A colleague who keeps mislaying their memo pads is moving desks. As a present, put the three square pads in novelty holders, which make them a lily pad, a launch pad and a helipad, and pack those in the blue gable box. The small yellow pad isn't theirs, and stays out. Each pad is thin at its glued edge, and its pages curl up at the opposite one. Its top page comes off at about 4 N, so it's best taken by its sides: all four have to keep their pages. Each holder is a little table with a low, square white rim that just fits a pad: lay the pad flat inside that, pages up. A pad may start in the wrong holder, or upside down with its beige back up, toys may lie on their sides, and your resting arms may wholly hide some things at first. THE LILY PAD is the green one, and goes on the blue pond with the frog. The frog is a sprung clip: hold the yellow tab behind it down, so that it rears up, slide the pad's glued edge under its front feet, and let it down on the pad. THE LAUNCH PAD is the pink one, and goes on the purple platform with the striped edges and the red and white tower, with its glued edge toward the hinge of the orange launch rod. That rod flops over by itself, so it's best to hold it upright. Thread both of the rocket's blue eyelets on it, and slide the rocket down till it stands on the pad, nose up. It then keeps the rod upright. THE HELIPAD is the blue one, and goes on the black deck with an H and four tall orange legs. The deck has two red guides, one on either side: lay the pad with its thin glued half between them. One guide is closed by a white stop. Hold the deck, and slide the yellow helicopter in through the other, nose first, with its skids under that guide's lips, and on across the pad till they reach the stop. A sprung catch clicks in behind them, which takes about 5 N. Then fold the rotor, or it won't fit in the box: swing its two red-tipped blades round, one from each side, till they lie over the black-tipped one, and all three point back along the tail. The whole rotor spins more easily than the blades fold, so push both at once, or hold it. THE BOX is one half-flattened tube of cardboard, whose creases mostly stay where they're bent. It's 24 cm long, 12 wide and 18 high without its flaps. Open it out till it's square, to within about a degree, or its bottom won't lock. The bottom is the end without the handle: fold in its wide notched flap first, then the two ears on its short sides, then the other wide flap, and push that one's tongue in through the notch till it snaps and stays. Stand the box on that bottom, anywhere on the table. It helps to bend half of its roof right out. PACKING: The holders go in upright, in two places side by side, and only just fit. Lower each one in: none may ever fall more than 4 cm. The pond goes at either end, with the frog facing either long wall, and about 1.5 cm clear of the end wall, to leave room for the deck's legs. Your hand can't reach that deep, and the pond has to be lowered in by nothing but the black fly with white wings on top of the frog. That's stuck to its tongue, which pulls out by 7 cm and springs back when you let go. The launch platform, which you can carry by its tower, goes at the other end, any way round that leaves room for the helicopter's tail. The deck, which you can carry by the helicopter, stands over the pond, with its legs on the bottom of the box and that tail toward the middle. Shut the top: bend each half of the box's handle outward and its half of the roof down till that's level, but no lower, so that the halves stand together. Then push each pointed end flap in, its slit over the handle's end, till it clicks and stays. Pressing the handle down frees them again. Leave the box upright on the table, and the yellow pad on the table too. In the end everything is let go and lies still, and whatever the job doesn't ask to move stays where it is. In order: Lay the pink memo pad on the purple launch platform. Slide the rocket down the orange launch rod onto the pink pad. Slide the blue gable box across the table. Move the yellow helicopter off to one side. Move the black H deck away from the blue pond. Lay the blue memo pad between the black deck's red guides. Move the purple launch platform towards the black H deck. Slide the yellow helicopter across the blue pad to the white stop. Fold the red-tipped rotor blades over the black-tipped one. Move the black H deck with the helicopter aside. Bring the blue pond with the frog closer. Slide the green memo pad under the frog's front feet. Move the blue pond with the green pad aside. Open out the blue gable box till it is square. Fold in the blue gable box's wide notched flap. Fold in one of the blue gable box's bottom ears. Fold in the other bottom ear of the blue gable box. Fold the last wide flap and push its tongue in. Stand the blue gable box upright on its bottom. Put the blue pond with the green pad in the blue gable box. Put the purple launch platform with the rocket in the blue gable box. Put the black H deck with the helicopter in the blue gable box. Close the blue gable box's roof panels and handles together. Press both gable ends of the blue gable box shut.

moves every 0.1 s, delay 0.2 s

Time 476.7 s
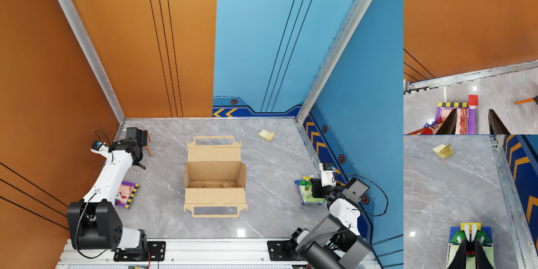C549 R622693350500560580600500500012 L399667356421559519524501597038

R498454504
R497459502
R494459500
R492457499
